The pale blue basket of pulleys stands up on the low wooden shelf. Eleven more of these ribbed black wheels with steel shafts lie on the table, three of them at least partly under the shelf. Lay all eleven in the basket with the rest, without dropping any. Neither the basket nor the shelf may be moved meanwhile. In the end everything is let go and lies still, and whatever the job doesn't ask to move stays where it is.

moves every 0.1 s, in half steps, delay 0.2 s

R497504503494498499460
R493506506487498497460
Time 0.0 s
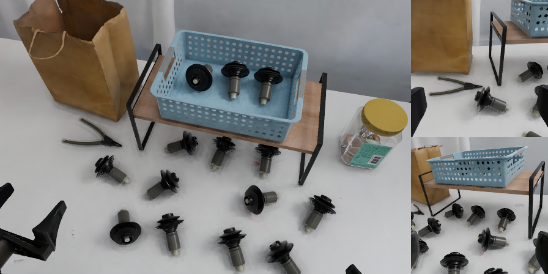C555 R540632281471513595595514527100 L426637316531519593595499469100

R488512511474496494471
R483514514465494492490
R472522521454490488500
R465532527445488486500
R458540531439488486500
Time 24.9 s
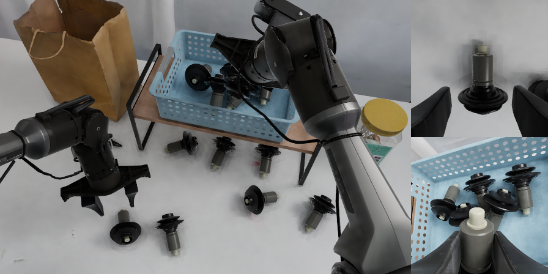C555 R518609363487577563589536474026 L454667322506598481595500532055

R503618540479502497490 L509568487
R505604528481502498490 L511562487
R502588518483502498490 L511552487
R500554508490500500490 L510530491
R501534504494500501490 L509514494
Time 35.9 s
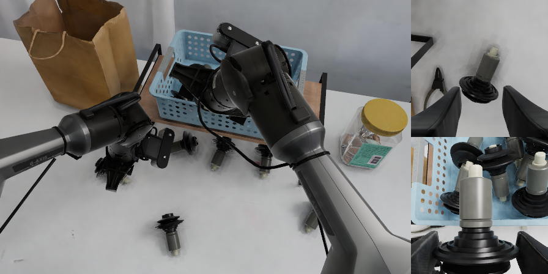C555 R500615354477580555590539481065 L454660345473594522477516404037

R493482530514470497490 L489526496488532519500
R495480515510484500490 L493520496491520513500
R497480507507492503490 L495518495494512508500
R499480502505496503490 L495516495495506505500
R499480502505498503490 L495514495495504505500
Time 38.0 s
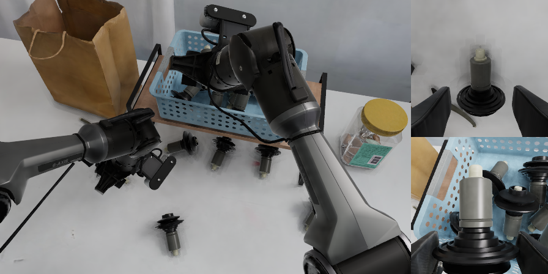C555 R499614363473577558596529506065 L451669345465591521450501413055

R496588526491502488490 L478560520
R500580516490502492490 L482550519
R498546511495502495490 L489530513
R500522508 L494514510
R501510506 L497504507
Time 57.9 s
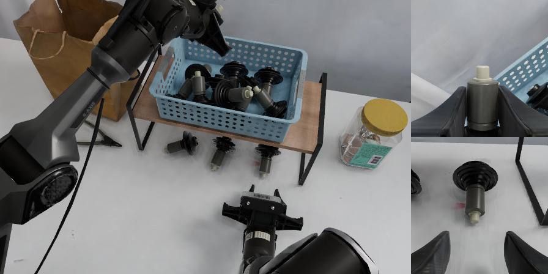C555 R532676336520537591598499479050 L502604394533557575566543438026

R507514581 L528600549
R509516588 L524618550499498504490
R508516578 L515608536497498505490
R508512568 L508588525
R502508543 L503554514
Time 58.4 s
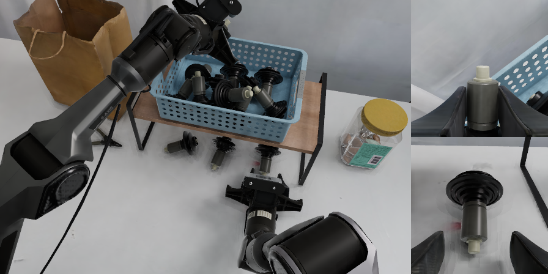C555 R534678349520536591598500479055 L507618400534557575566542438026

R498502525 L500526510
R495500512 L500512508
R494498510 L499510506
R496498509 L497510507
R496498509 L497510507
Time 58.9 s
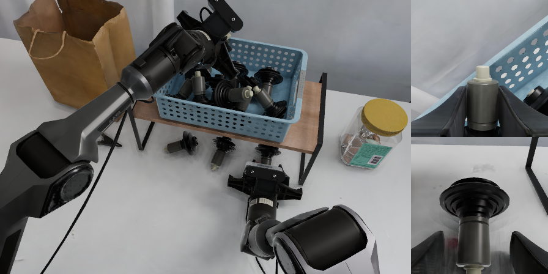C555 R536680355520537591598500479055 L508626402533558575566542438026

R497498507 L497510505
R499498504 L499508504
R499500502 L500508502
hold
hold
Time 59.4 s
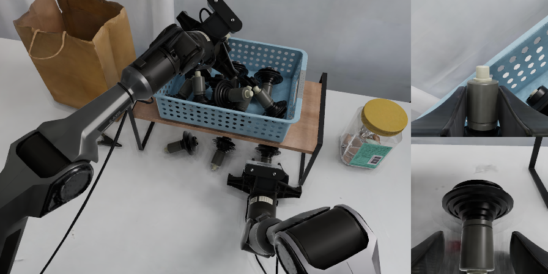C555 R535680356518537591598500480055 L507626402533557575566543438026

hold
hold
R500500498500500500460 L500498500500500500514
R499500496500500500460 L500498500500500500512
R499500496500500500460 L500498498500500500510
R499498494500500500475
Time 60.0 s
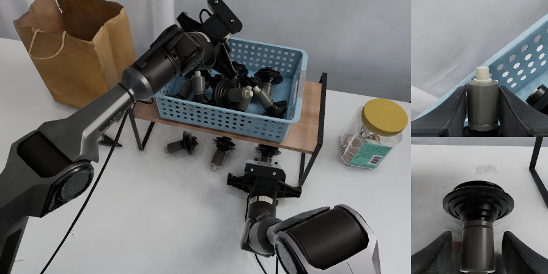C555 R535680356518537591598500480034 L507627402533557575566543438032

R498498490500500500476 L499500496
R497498486500500500476 L499500494
R489492462 L491482480
R485486436 L485464464496500501500
R465460412501490498490 L467444438484494494500
R448434403505480497490 L450432419473490490500
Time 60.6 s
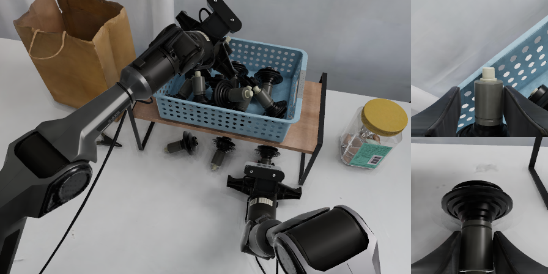C555 R534680353518538591598499481026 L507625402533557575566543439037

R427392417513462495490 L432448389459484483500
R412358434521450493490 L420466369450482479500
R404338453526440490490 L412494356445478474500
R403336457526436488490 L410512355444478472500
R418332474526442490490 L422536364450478471500
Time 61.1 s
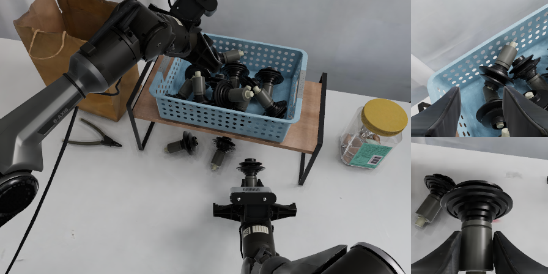C555 R522665336499536593600495503026 L495611383533567567575525439037

R431328488525448492490 L437552373453480468500
R461324518518464496490 L464574391460480462500
R481318542513476501490 L486584407465478457500
R510336559497492507490 L510600428470474452500
R530358567484502512490 L525610443473470447500
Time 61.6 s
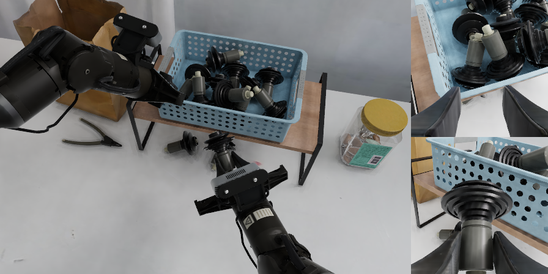C555 R507633335466525591592488538026 L480618357540577550585490448037

R547394567468516520490 L533612459482468449500
R558420564457524525490 L536608469488466451500
R561446557448536533490 L529596477499466459500
R562466553440546541490 L523594484504466464500
R560480545441554547490 L514592489508466473500
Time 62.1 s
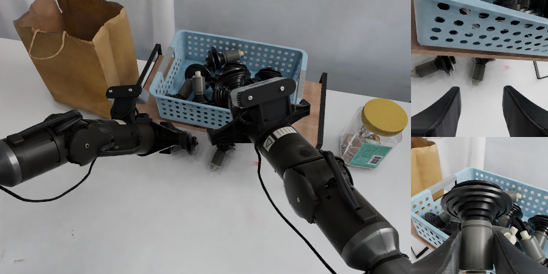C555 R514610350469538587595503533026 L484639347554567551584455470037

R557482540444560550490 L505592488512466481500
R549484534451564553490 L496586491520466489500
R546484528457568553490 L490582492525468494500
R536486520466562547490 L486574491529470501500
R530488515473558541490 L481568490532472505500
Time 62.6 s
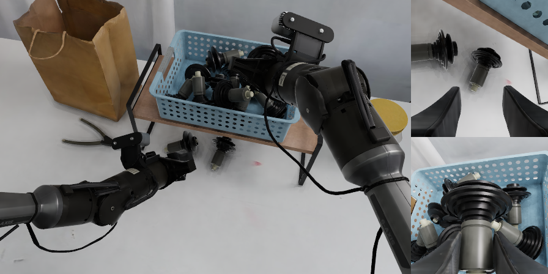C555 R525607360486565575592537485026 L488656345551552569580443484037

R521488509483544531490 L479554489530474507500
R516488506489534523490 L478546487531478511500
R511486504495522515490 L481534488523484511500
R507484503500514510490 L481526490517490510500
R504484501503506505490 L486518493508494508500
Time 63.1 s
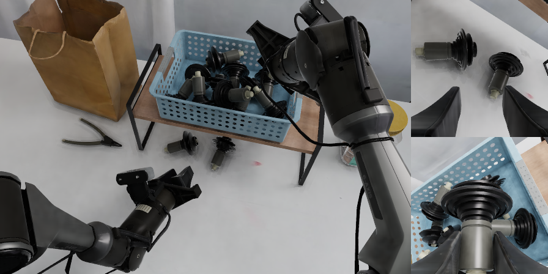C555 R530608363494576565571549449026 L486666344538535586584447485037

R502484501505504503490 L488514495503496505500
R500484502 L490514494
R500484502 L491514496
R500484500 L492516494
R498488500 L493516496
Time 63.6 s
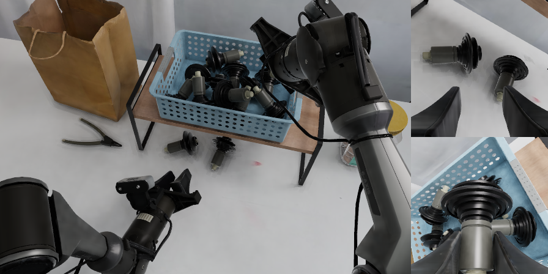C555 R531608363495577564567550445026 L485667343534530589585450484037

R498490500 L493512496
R498490500 L493508497
R498492500 L495504497
R498492500 L496504499
R498494500
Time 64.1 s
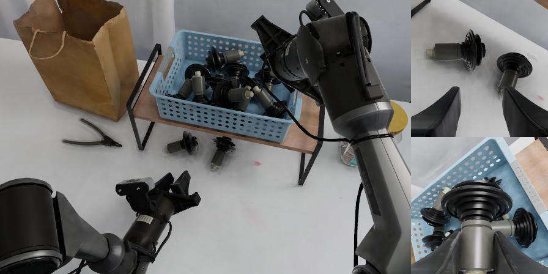C555 R531607363495576565566551445026 L485668343533531589586451485037

R498494500
hold
hold
hold
hold
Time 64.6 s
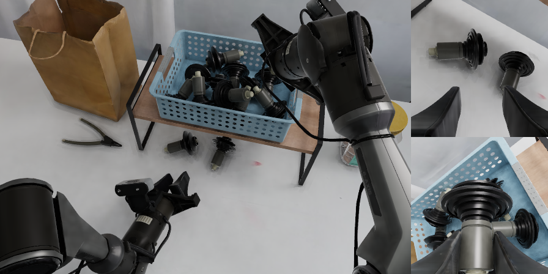C555 R531606363495576565566551446026 L484669343533531589586452485037

R500502500 L505502513500500500510
R500504502 L511504528500500500510
R500506502 L522510557500500500505
R501510504496500499490 L534514580
R501516504 L537518588
R501520506494498499490 L538518583
R504532507491498498490 L537512559
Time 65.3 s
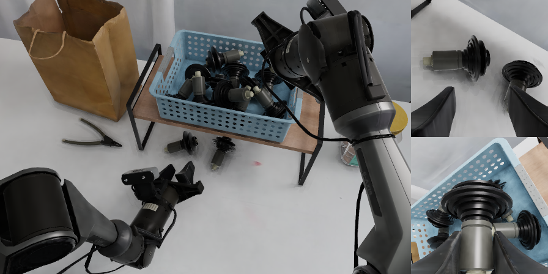C555 R531605364495574567566552447026 L486670352532531590586451486047

R504536509491498498490 L537506536
R505540511489500498490 L539502515
R505540511490500500490 L542500504
R505542513490498500490 L541500500
R505544513490498500490 L543500500
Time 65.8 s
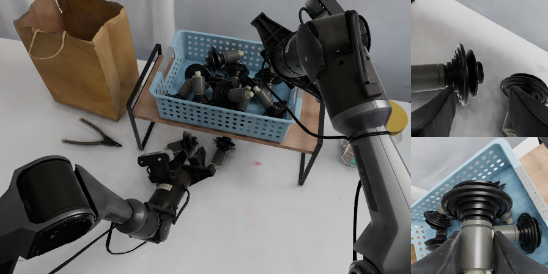C555 R531607365495575566567551446026 L493673362532531589586451485047

R503544514492498500490 L537498501
R504546516492498500490 L531498501
R504548516492498500490 L521496501
R506554515490498500490 L515496501
R505556513490500500490 L510494489
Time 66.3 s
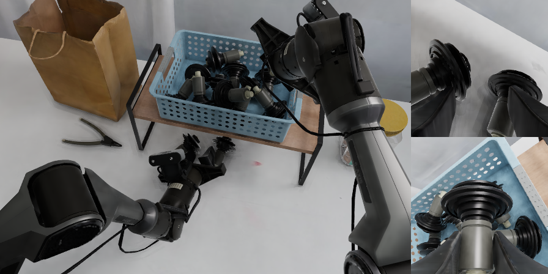C555 R532611368495577564567550445026 L498673362532531590587452486047

R505558513490500500490 L505492478
R503556512492498500490 L490488451500504502500
R502554510492498500490 L477480427
R504552507492498500490 L449484434507516519500
R503550505492500500490 L426492450511528537500
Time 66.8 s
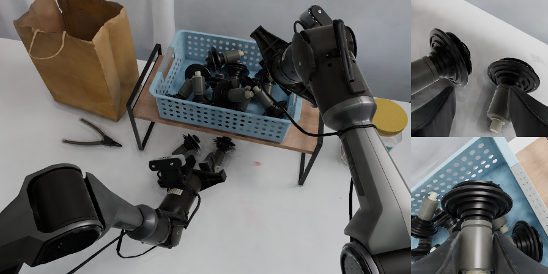C555 R532618370495578562568548444026 L497674357533533589588454485047

R503548503492500502490 L417504472514542552500
R503548503492500502490 L423508487517550555500
R502544501494500501490 L443504495517550547500
R502542501494500501490 L462498495518548539500
R502538500494500501490 L482492494514538525500
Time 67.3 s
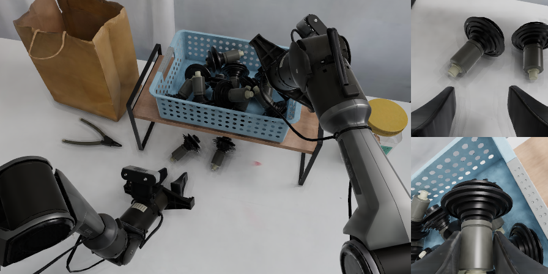C555 R533623371495579561568548444026 L481677348541540582591482463047

R504532499 L493488496512530518500
R504526499 L500486498508518508500
R503522497 L502486501507510503500
R503518497 L503486503504504499500
R503518497 L503486503
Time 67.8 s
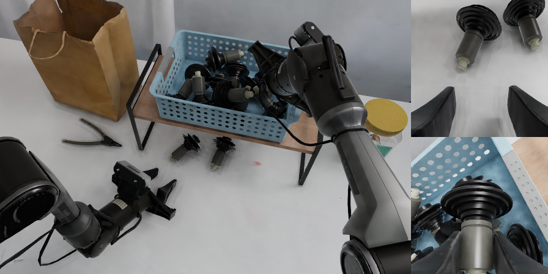C555 R533626371495579561568547444026 L476678346552543574582498443047

R503518497 L503488503
R503516497 L503488503
R501514498 L500492502
R502510500 L500496502
R500508500
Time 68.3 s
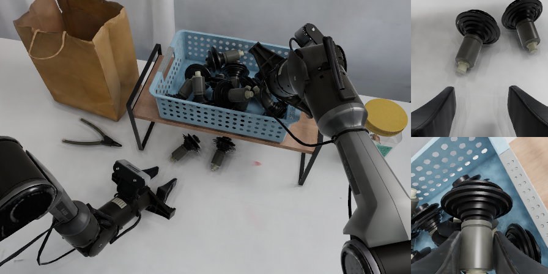C555 R533627371495580560568547444026 L477676347553541574582499443047

R500508500
R500508500
R500506498
hold
hold
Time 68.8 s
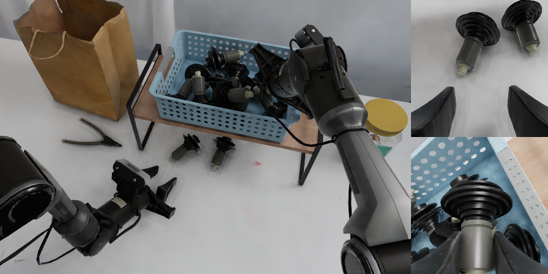C555 R533628371494580560568547443026 L477676347553541574582499443047

hold
hold
L500500510502502501511
L500500518505504503511
L508504541507508503505
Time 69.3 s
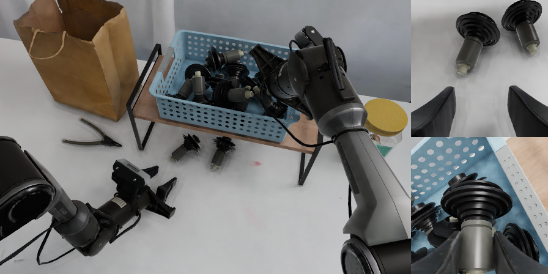C555 R533628371494580559568547443026 L477676347553541574582499442049

L514510560509510504500
L531520571505508505500
L544526572501506504500
L545528561
L539526550
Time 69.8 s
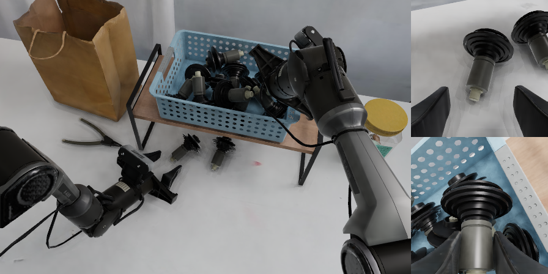C555 R533628371494580559568547443026 L479676358556537574579503439057

L523522529
L511518514
L503516503
L500514500
L500512500
